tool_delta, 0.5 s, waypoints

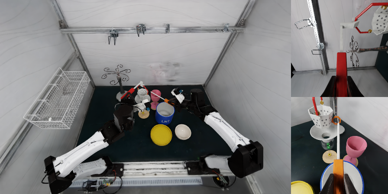R 165 628 484, -74 42 53, 58 -2 82, 18. L -92 496 423, -3 4 100, -5 100 -5, 18. Camera 888, 0 77 64, 100 0 0

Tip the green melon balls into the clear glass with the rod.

R539538443482511491482 L510496498499506501482
